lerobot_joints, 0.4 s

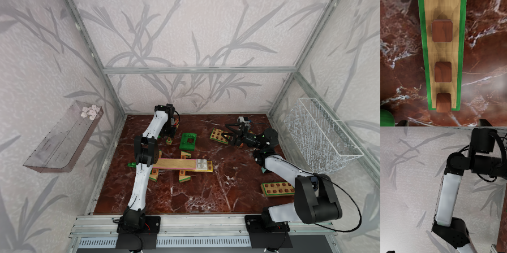R joints 8 82 42 52 -60 94, 343 -114 305, 37 92 11, 13 6 -99, 80. L joints -13 146 142 -86 -1 2, 476 200 67, 0 3 -100, -25 -97 -3, 54. Camera -116 56 886, 64 0 -77, -1 -100 -1
{"right_j1.pos": 7.7, "right_j2.pos": 82.3, "right_j3.pos": 41.9, "right_j4.pos": 52.2, "right_j5.pos": -59.9, "right_j6.pos": 94.4, "right_grip.pos": 85, "left_j1.pos": -12.8, "left_j2.pos": 146.2, "left_j3.pos": 141.6, "left_j4.pos": -85.9, "left_j5.pos": -1.4, "left_j6.pos": 1.7, "left_grip.pos": 58}

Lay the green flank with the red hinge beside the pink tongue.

{"right_j1.pos": 7.7, "right_j2.pos": 82.3, "right_j3.pos": 41.9, "right_j4.pos": 52.2, "right_j5.pos": -59.9, "right_j6.pos": 94.4, "right_grip.pos": 85, "left_j1.pos": -12.5, "left_j2.pos": 146.9, "left_j3.pos": 141.9, "left_j4.pos": -84.9, "left_j5.pos": -0.1, "left_j6.pos": 1.8, "left_grip.pos": 57}
